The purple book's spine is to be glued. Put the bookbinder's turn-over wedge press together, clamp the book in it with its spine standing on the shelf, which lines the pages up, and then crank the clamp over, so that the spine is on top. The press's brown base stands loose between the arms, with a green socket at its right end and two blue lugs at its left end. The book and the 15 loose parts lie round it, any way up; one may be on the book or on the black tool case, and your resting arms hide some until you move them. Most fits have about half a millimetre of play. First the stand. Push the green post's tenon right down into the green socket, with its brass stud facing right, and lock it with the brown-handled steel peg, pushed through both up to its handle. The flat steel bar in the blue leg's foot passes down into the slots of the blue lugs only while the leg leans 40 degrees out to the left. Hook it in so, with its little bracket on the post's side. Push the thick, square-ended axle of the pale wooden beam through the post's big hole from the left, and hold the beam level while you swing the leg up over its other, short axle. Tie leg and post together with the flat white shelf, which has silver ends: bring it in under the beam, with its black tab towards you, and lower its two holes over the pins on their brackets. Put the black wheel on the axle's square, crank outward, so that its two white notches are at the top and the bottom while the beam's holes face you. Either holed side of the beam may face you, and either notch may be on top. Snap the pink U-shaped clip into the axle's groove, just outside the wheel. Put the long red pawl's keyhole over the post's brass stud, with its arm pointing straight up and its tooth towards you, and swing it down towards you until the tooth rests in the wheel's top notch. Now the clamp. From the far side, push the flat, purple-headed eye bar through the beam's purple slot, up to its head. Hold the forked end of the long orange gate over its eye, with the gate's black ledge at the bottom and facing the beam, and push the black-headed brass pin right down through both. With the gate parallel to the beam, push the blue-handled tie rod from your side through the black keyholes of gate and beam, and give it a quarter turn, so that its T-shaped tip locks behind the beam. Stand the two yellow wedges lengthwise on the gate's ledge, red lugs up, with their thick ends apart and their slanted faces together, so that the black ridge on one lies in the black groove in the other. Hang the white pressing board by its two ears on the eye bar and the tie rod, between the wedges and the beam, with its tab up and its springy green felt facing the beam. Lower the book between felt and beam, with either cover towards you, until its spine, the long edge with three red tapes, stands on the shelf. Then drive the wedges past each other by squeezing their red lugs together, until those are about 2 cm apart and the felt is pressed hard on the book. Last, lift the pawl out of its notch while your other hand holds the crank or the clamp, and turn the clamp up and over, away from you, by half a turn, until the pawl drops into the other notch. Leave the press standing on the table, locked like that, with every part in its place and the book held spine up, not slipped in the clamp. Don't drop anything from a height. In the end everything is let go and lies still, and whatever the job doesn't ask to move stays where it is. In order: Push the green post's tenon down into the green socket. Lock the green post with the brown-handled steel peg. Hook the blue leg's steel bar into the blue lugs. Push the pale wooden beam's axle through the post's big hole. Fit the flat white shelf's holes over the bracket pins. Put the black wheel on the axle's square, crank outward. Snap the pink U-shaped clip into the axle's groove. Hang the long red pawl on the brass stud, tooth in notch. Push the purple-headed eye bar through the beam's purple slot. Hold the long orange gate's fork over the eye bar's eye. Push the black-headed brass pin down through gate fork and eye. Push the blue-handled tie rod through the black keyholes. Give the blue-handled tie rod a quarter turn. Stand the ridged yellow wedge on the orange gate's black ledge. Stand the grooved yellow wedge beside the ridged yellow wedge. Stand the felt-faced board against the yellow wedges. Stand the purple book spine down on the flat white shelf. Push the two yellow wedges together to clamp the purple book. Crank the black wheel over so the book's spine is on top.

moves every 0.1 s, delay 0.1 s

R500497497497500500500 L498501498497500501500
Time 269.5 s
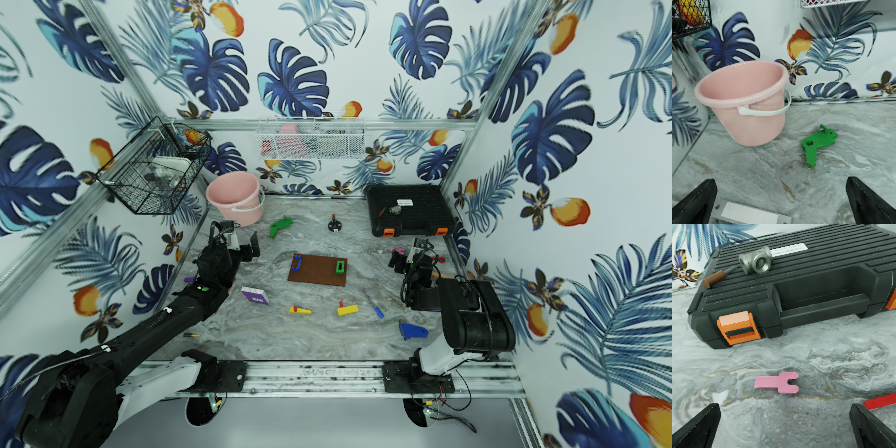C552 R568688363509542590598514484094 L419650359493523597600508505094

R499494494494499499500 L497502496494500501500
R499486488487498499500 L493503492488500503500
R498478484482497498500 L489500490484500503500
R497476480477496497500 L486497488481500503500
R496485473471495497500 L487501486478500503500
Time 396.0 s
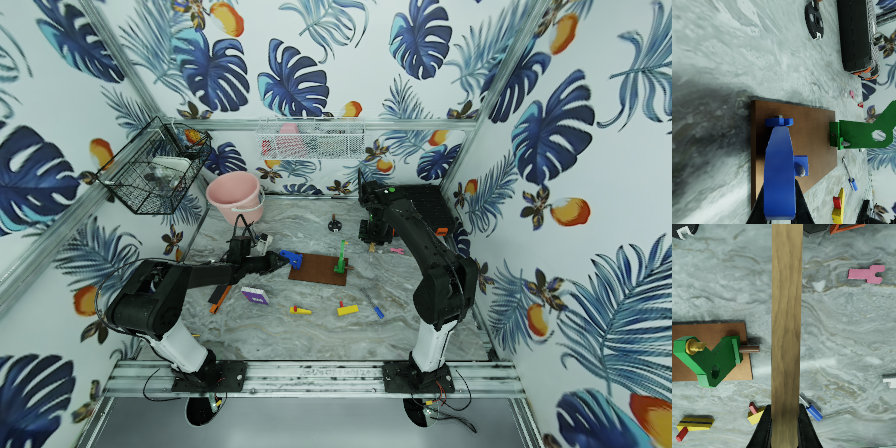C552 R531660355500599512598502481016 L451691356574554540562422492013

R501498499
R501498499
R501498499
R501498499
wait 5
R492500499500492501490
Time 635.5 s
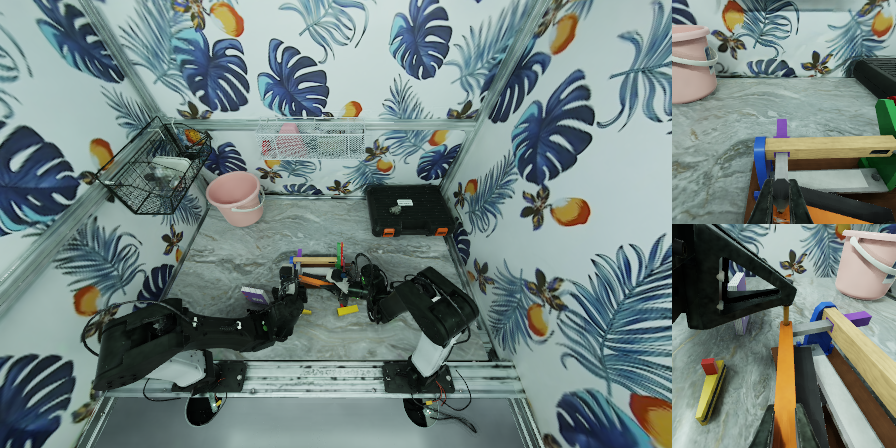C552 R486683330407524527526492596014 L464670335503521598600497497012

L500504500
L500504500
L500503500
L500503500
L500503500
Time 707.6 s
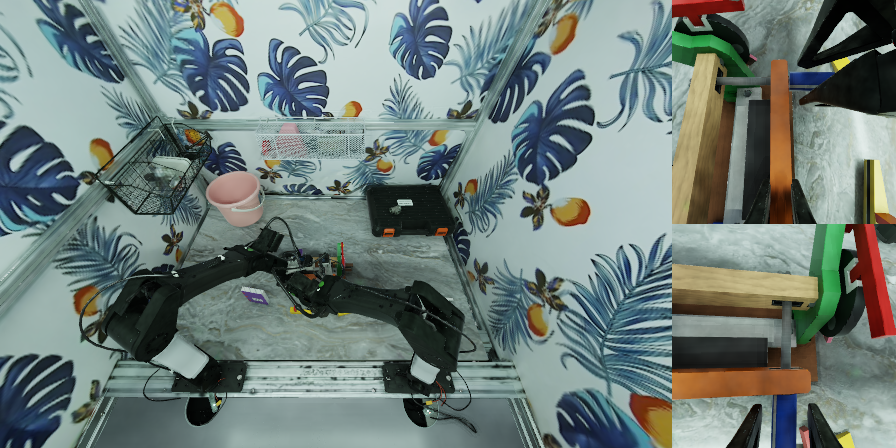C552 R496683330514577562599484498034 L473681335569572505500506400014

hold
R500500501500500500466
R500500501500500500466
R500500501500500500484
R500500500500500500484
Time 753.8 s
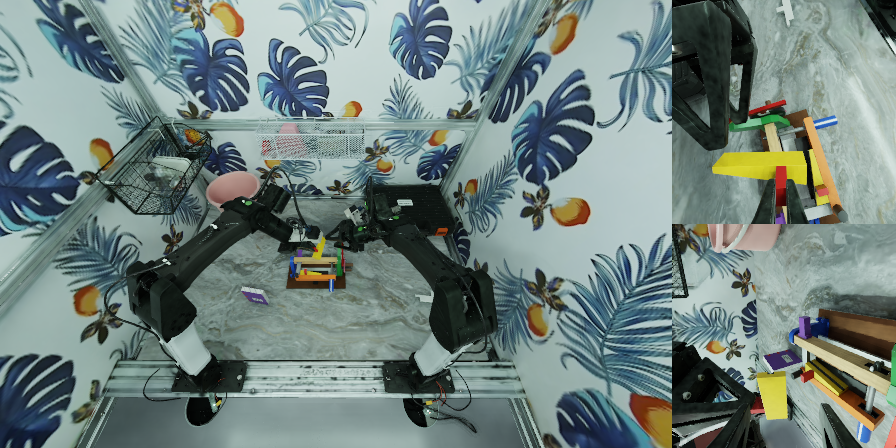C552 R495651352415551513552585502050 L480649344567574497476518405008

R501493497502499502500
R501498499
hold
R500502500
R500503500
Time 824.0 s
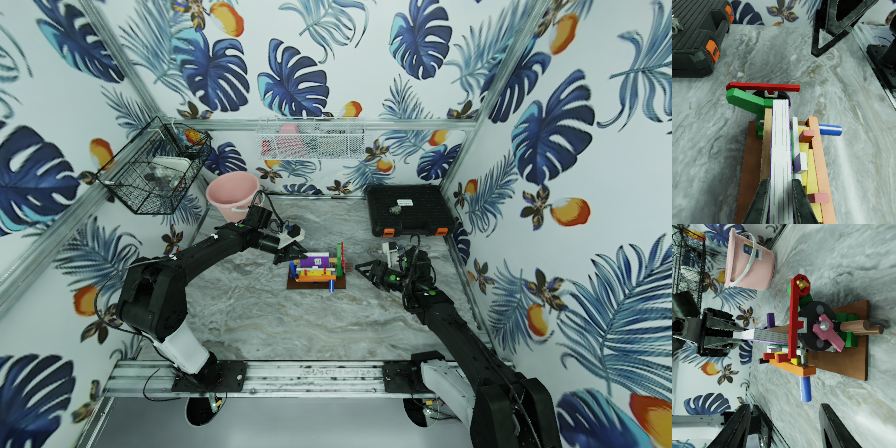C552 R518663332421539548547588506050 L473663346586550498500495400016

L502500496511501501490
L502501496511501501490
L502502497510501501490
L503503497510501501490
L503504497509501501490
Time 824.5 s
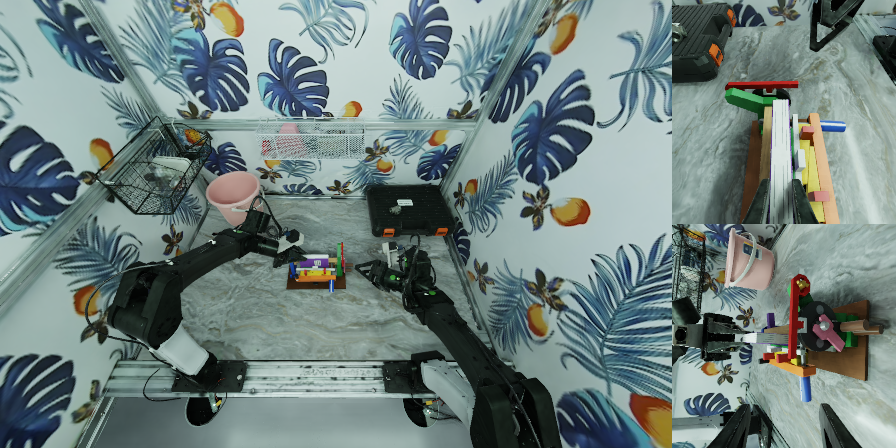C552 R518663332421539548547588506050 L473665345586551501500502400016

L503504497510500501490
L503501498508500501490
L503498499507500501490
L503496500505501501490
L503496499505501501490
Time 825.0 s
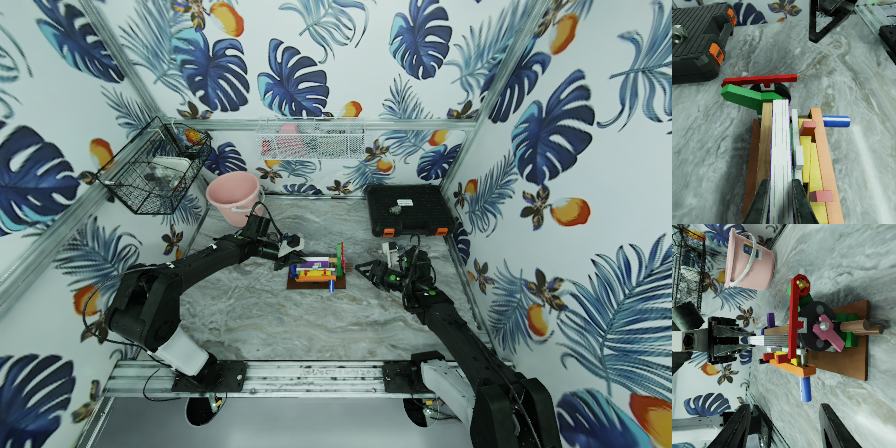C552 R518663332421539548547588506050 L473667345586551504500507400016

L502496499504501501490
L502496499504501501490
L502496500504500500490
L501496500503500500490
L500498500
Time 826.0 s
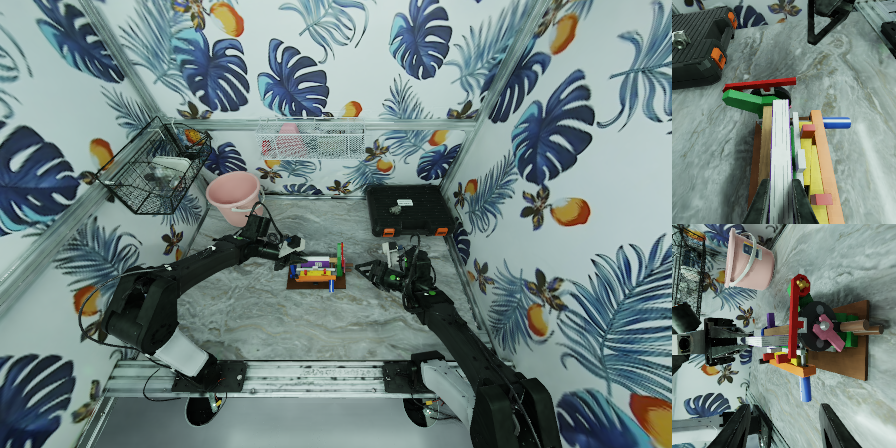C552 R518663332421539548547588506050 L474666344586551505499511401016

hold
L500505501
L500509502501500500490
L500513502
L500515503502500500490
L501516504
L501517504
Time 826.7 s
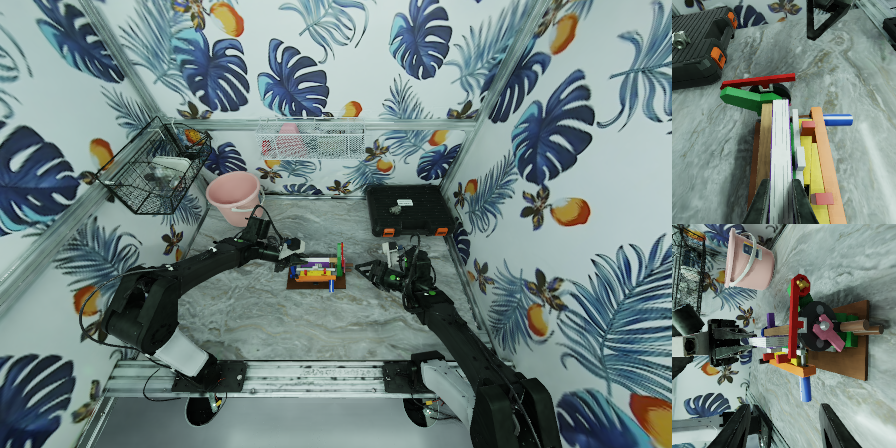C552 R518663332421539548547588506050 L473668344586550506499514401016

L501515504
L501516504500500500490
L500516504
L501515504
L501514504
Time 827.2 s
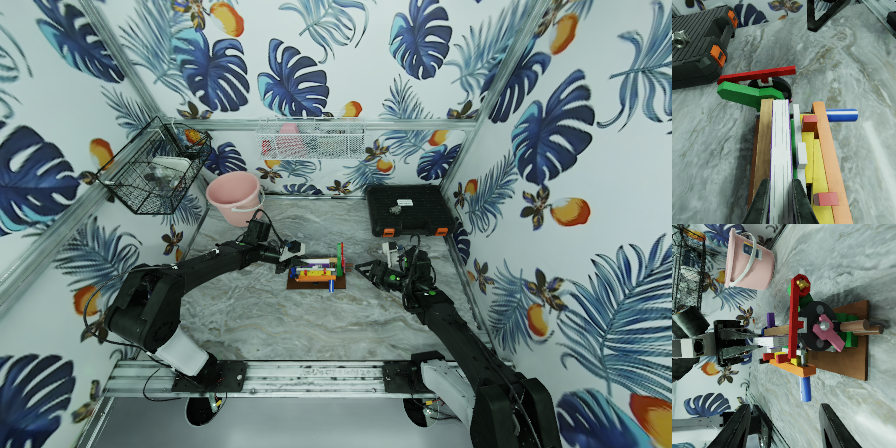C552 R518663332421539548547588506050 L473671345586550507499515401016

L501514503
L500514503
L500515504
L500513503
L500511503
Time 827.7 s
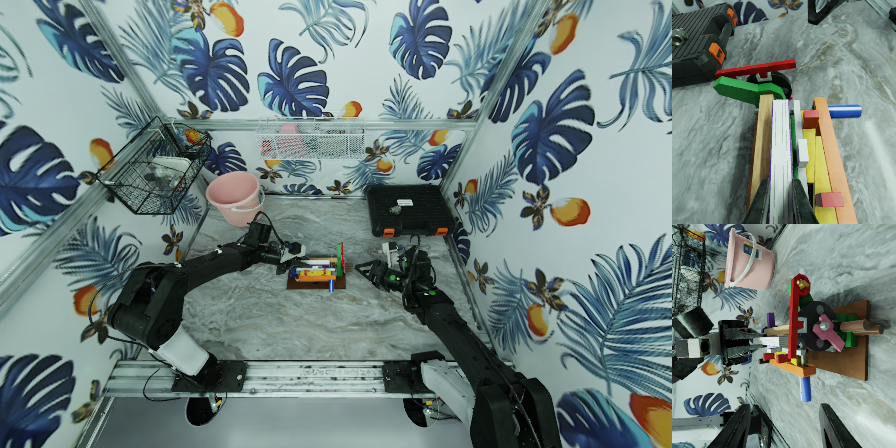C552 R518663332421539548547588506050 L474673345586550507499515401016

L500510502
L500509502
L501509502
L501509502
L500508502
L500504501
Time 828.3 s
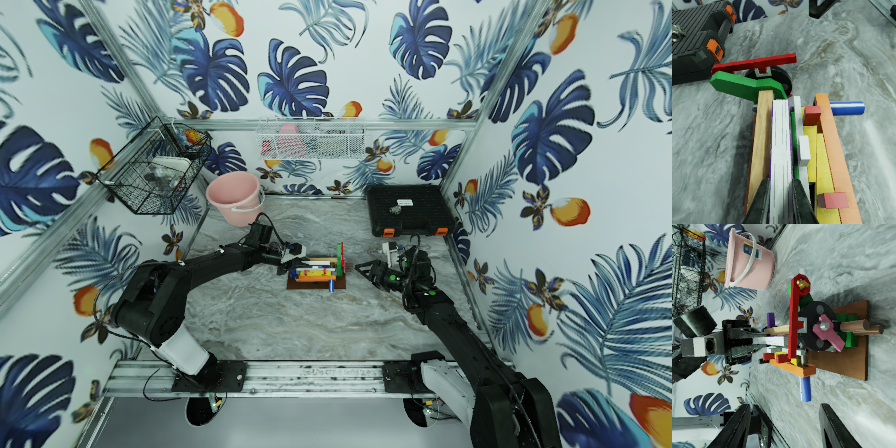C552 R518663332421539548547588506050 L474675345586550507499515401016

L500503500
L500503500
L500503500
L500503500
L500503500
L500503501
L499503501
L499503501
L499503501
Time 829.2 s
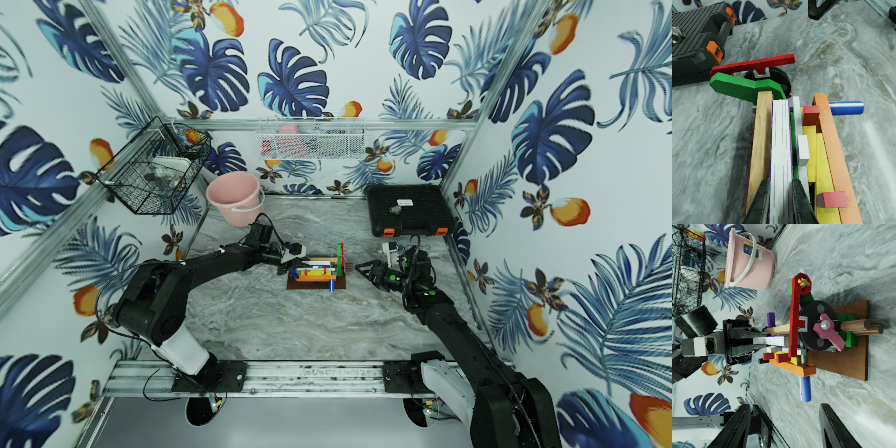C552 R518663332421539548547588506050 L474675345587549506499515401016

L499503500
L500502500500500501514
L500501500500500500511
L500501500500500500509
L499496500
L499496500
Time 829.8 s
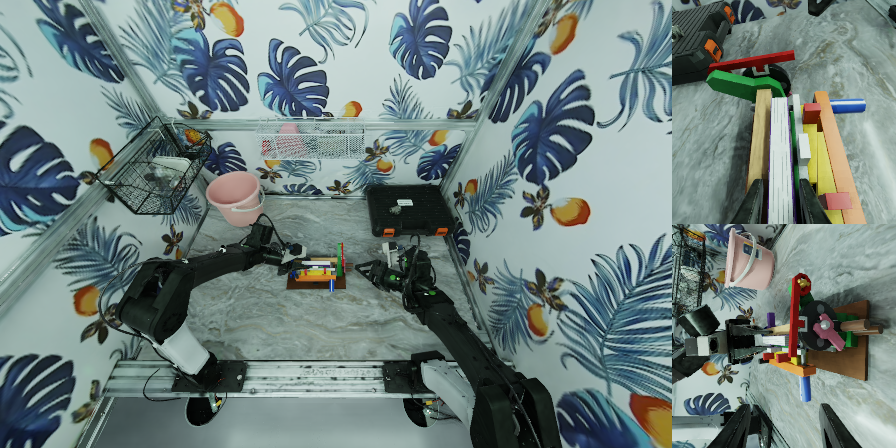C552 R518663332421539548547588506050 L474676346587549506498515401027

L499496499
L500496499
L500496499
L499497499
L499497500
L499497499
L500497499
L500497499
L500497499
L500497500
L500497500
L500497500
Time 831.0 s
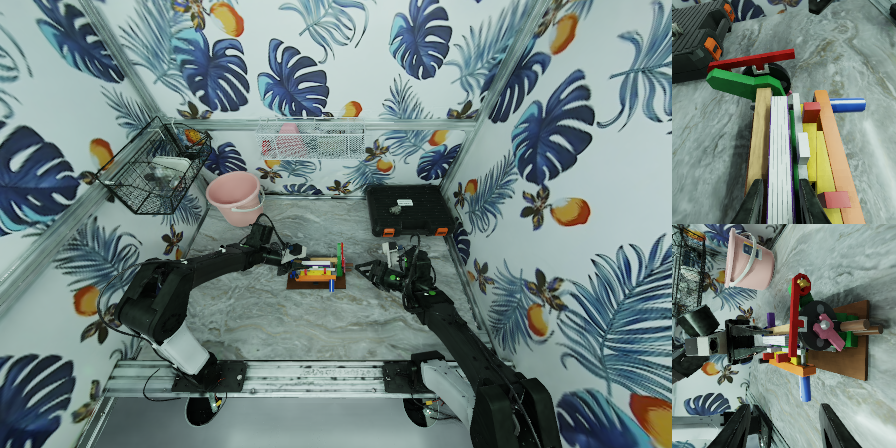C552 R518663332421539548547588506050 L474676345586550506499514401027

L501497500
L501498500
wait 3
L500497500
L499494500
L498493499
L497492499
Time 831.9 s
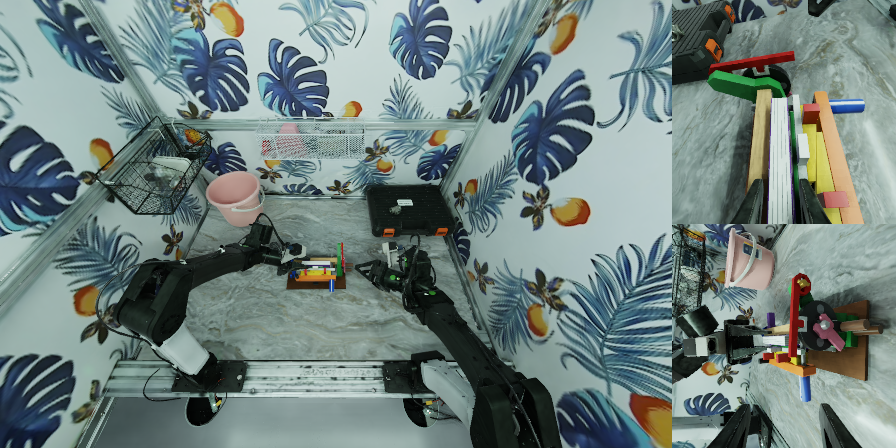C552 R518663332421539548547588506050 L474675345587550506499515401027

L497492499
L496492499
L496491500
L496489501
L496487501
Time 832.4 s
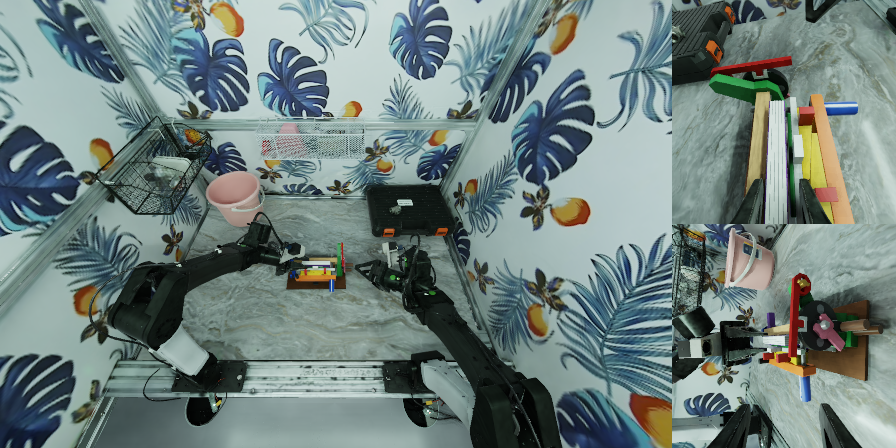C552 R518663332421539548547588506050 L473673344586550506499514401027

L497485501
L497483501
L497482501
L495478500
L494475499
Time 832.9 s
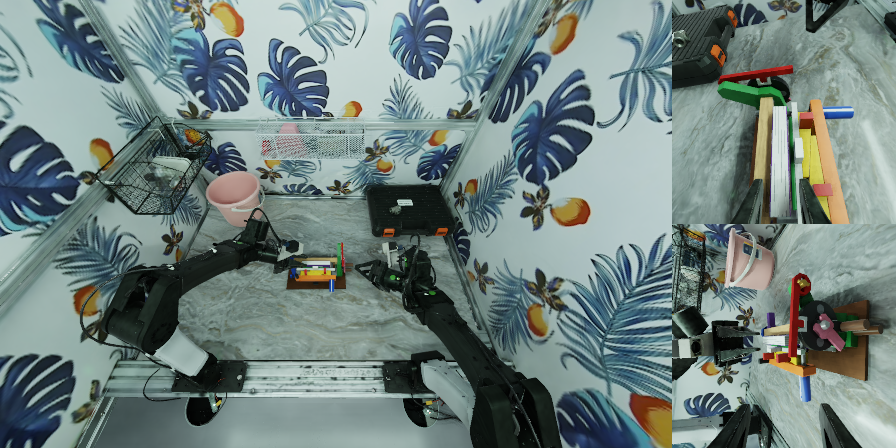C552 R518663332421539548547588506050 L472669344586550507499515401027

L494471498499500500500
L494468497497499501500
L497476496492496504504
L499485495487493506500
L501497494482489509507
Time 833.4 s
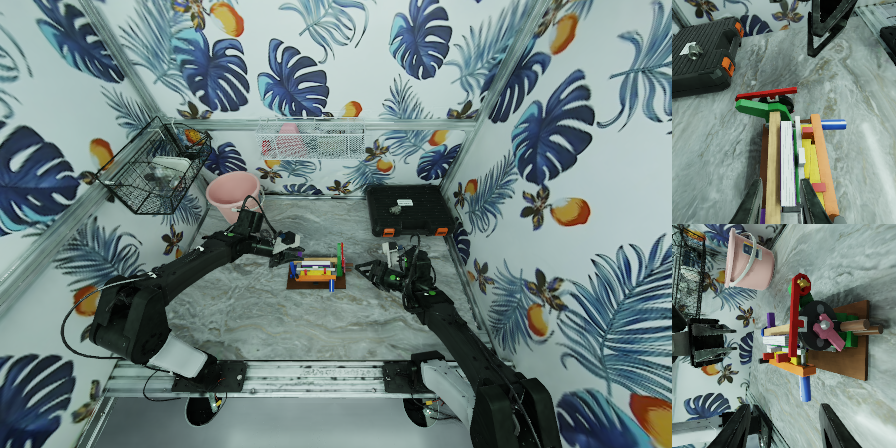C552 R518663332421539548547588506050 L471657344585551508502513401030

L502503494479486511505
L503504495478485512507
L502503497478483513505
L501503498479482513507
L500506498478481514505
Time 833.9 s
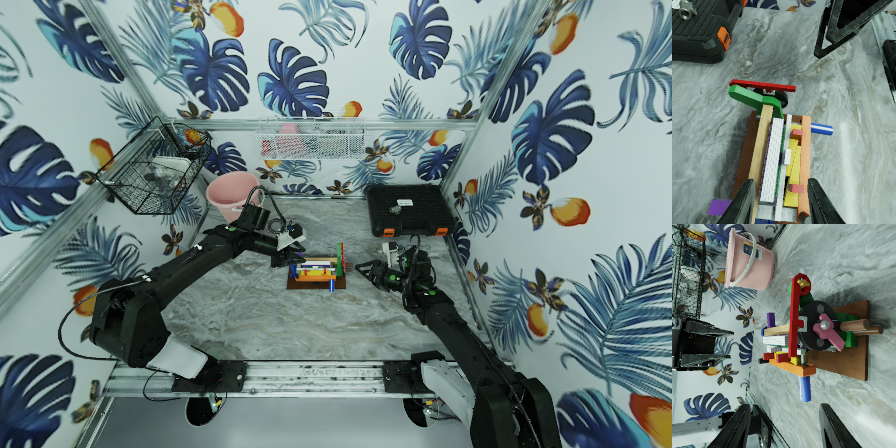C552 R518663332421539548547588506050 L473656342577563507517491402041

L500509497478481515507
L500510498479480515505
L499513500483485512500
L497515501488489509500
L496514503492493506500
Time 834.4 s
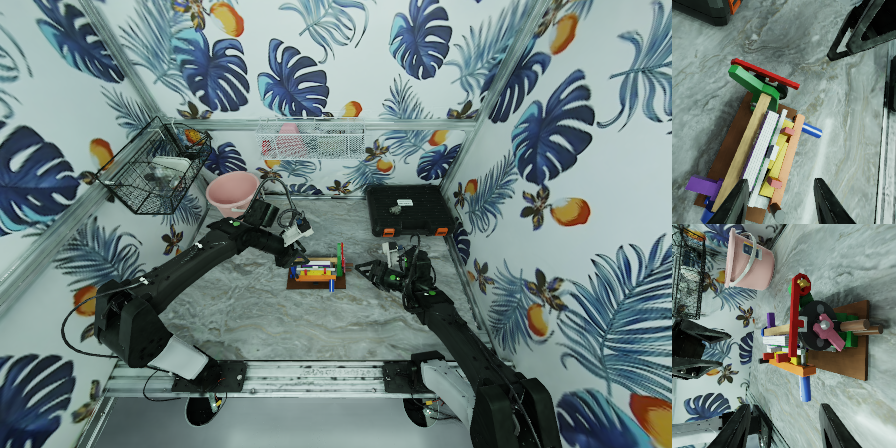C552 R518663332421539548547588506050 L474656340568573507536476410047

L497512503495496504500
L499510504497498503500
L499509504498498503500
L499508503498499503500
L500504502
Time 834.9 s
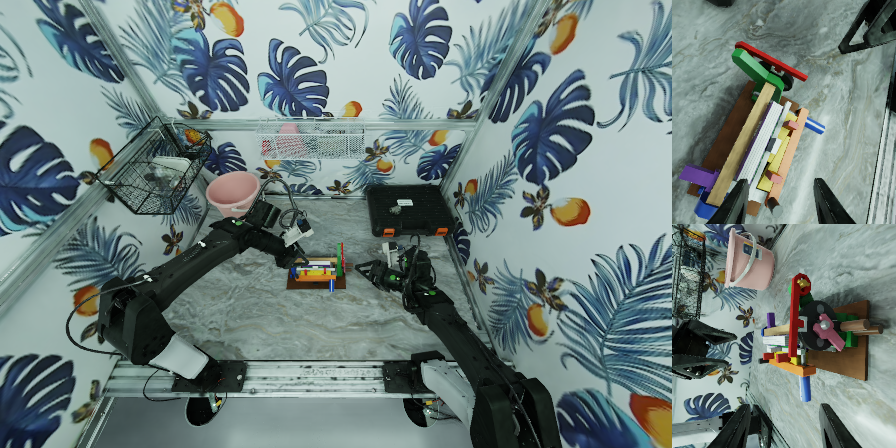C552 R518663332421539548547588506050 L473659340565576507540474412047

hold
hold
hold
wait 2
L502500499496495503505
L503500497492489507505
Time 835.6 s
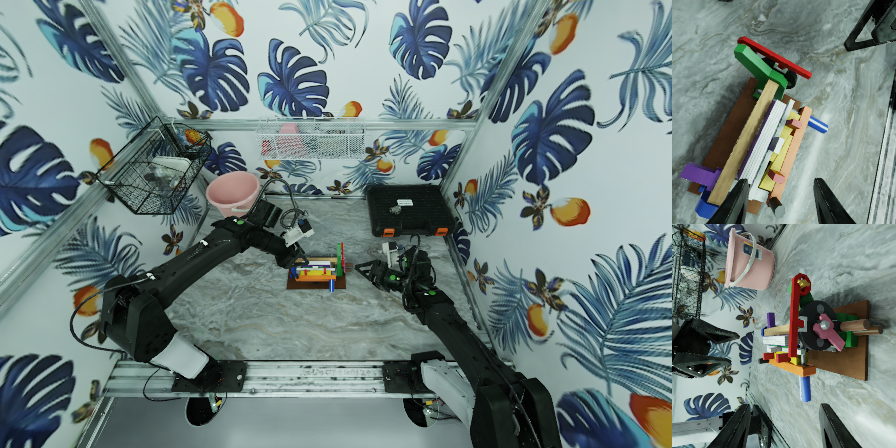C552 R518663332421539548547588506050 L473659340564577507541473413049

L504501497488484510508
L503503496486481512506
L500506496486478513508
L498508495486476514505
L496508495487475515508
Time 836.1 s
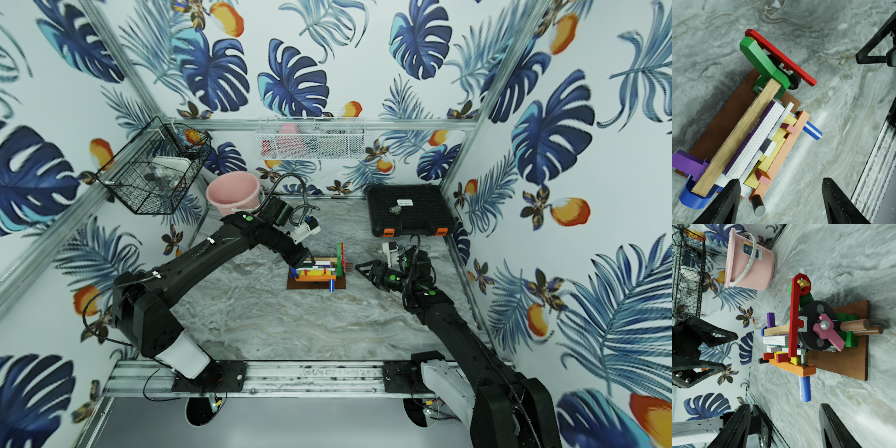C552 R518663332421539548547588506050 L477657339553585507560469426062

L496506496488475515505
L496506497490474515508
L496507496491473515506
L495507495492472515508
L495507496494472515506
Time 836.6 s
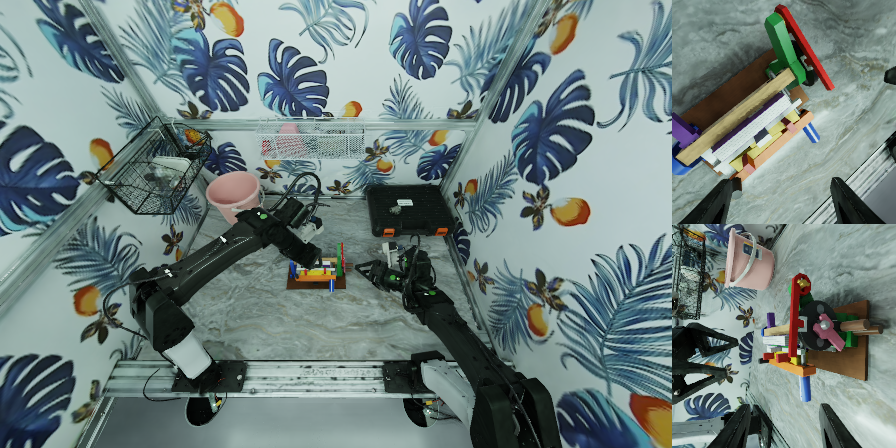C552 R518663332421539548547588506050 L479658337536593510582474448074

L494506497496472515508
L494506497497471515506
L493506497499471515509
L493506497500471515506
L492507498502472514507
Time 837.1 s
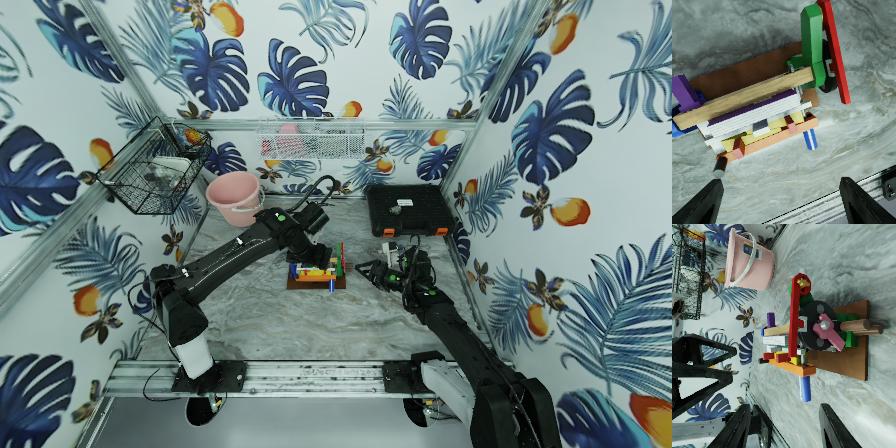C552 R518663332421539548547588506050 L482658335518597515596486476087

L491508499502473514505
L489514501502478512500
L489518504502483510500
L488521505501488507500
L489522506501492506500
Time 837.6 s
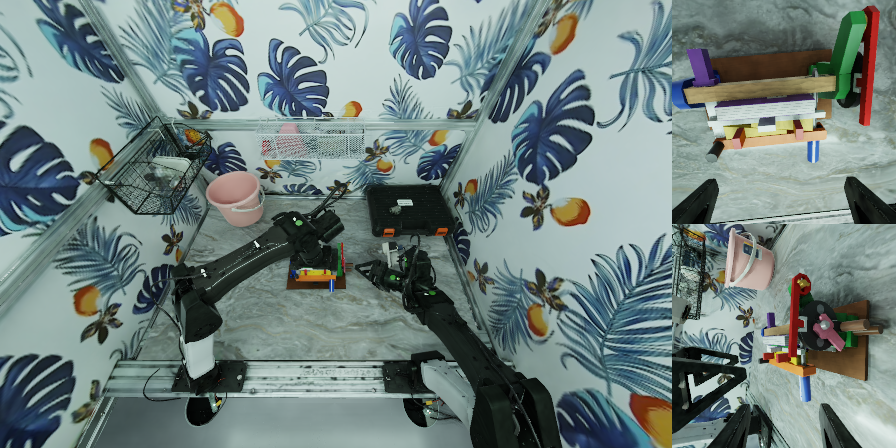C552 R518663332421539548547588506050 L482661334505598520600495498092

L490522505501495505500
L492518505501497504500
L493516505501498504500
L493515505501498504500
L492517505501498504500
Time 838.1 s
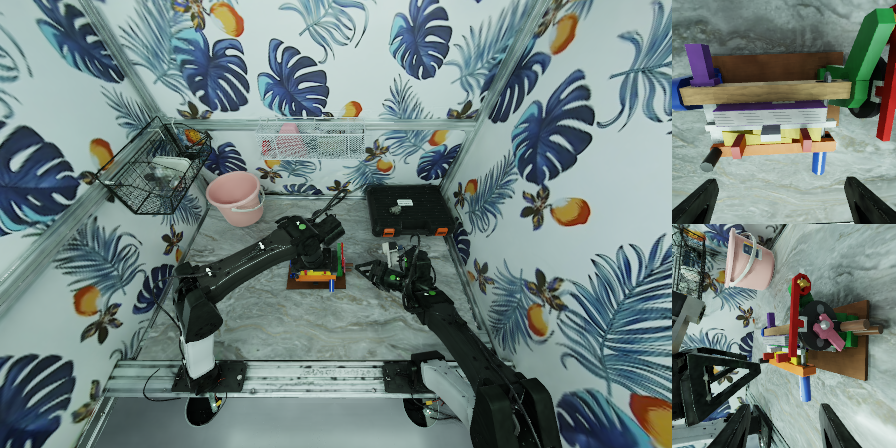C552 R518663332421539548547588506050 L482665335504598521600496500092

L491519505500498504500
L491518505500498504500
L491513505500498504500
L491511504500498504500
L490511503500498504500
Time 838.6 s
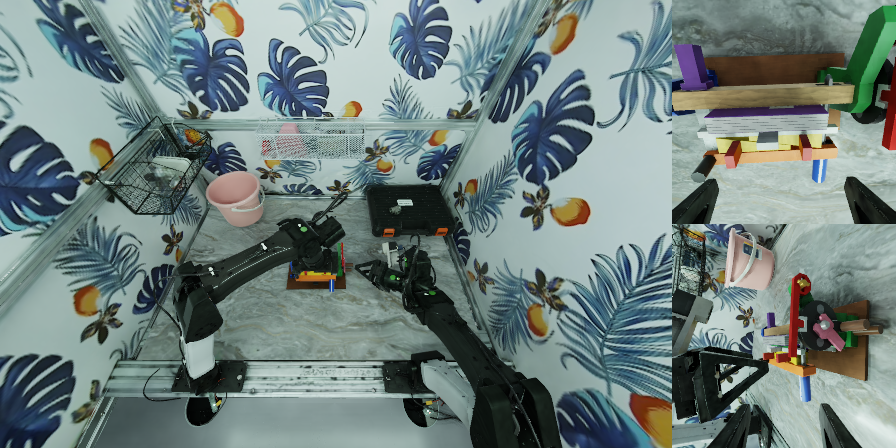C552 R518663332421539548547588506050 L483667335504598521600496500092

L490511503500498504500
L490511503500498504500
L491507503500498504500
L494504503
L497502501
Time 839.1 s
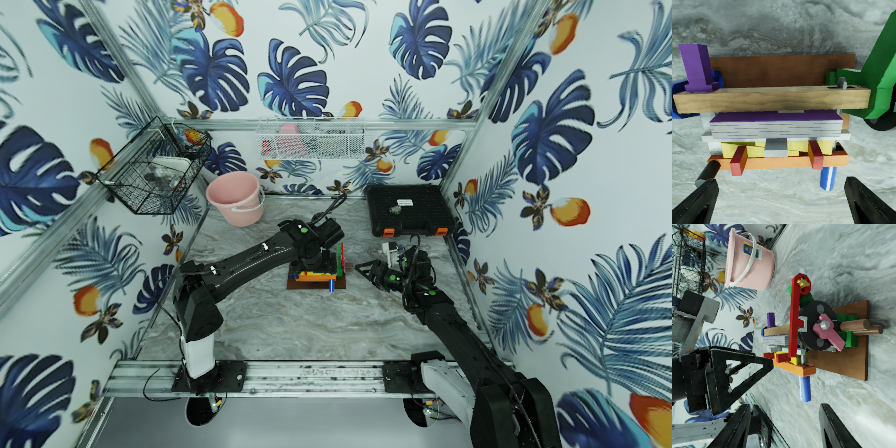C552 R518663332421539548547588506050 L481669336501598521600499501092

L498501500
hold
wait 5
L499505500
L500509501
L500512502499500500500
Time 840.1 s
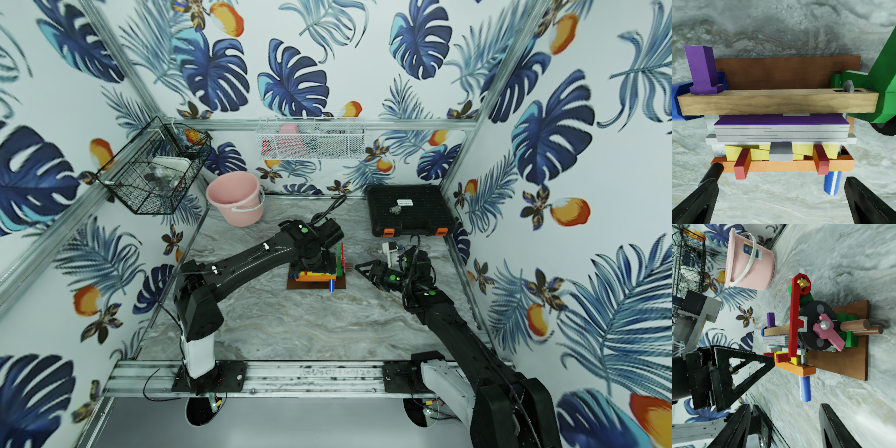C552 R518663332421539548547588506050 L480671336499598520600501502092

L503511504
L504509505
L505508505
L505508505
L505508505
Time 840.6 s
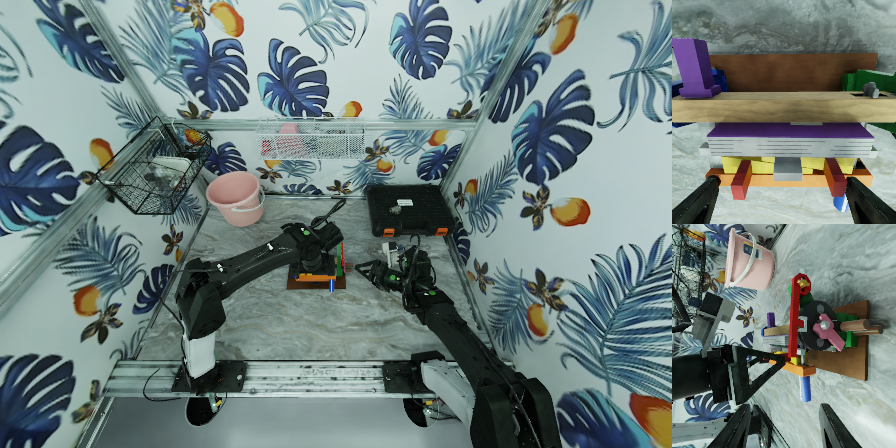C552 R518663332421539548547588506050 L479675337498598520600502503092

L504508504
L504508504
L505505504
L505502503
L504501502
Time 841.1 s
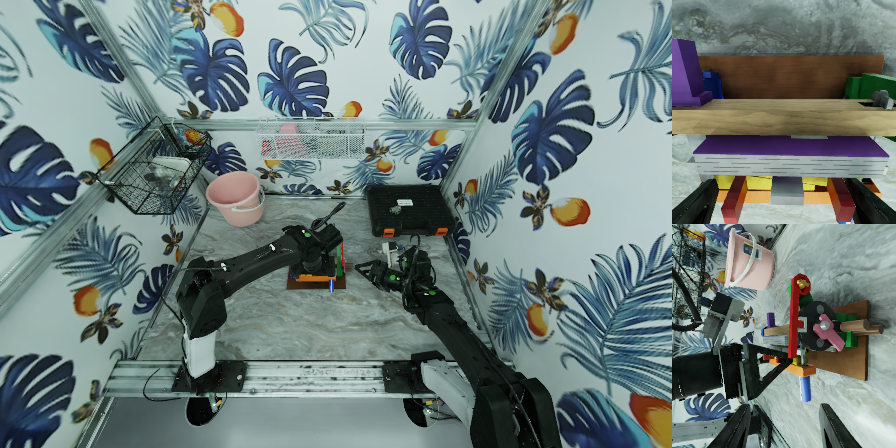C552 R518663332421539548547588506050 L479678338498598520600501503092

L504500502
L504499501
L504499501
L503499501
L503499501
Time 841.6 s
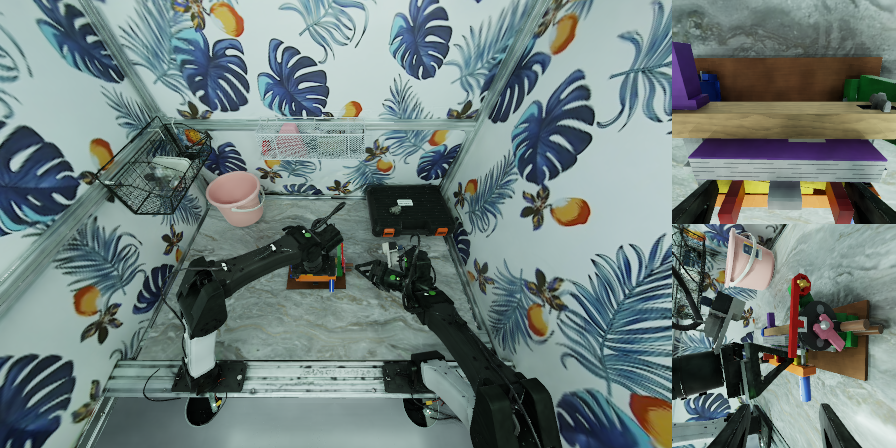C552 R518663332421539548547588506050 L480678338499598520600501503092

L502499500
hold
hold
L501500500499500499492
L501500500499500499492
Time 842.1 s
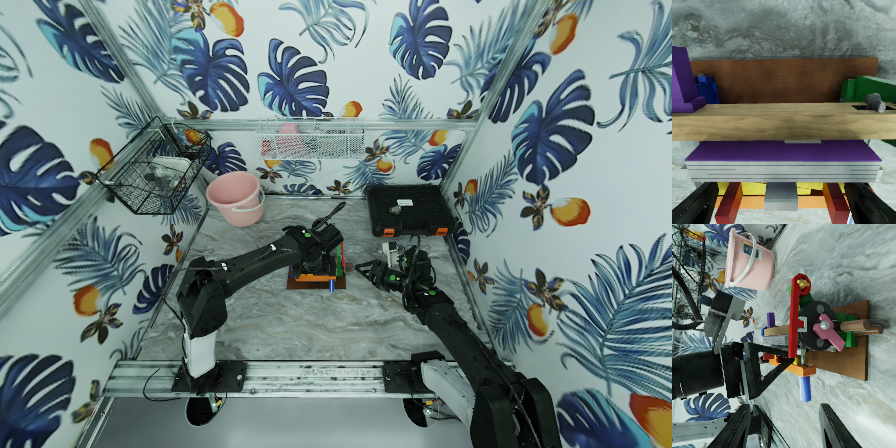C552 R518663332421539548547588506050 L480678338500598520600500502089

L501499500499500500495
hold
hold
L501498500
L501498500500500500491
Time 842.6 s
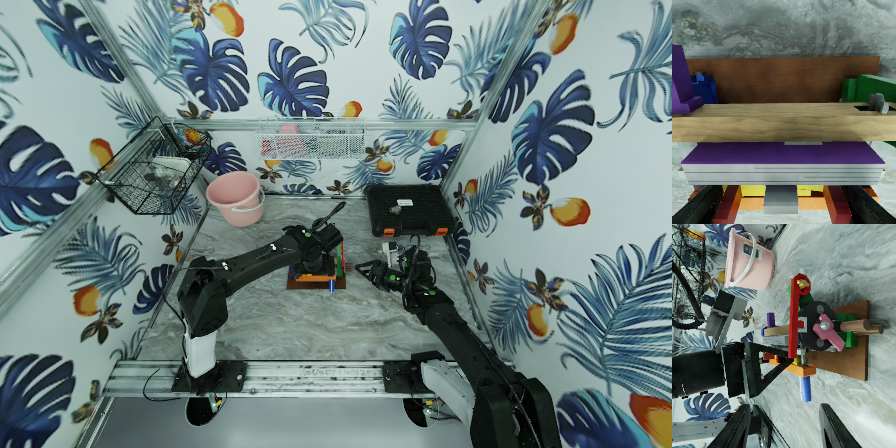C552 R518663332421539548547588506050 L480679338500598519600500502084

L501498500501500500491
L500498500501500500495
hold
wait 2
L500499500500500500490
L499499500500500500490
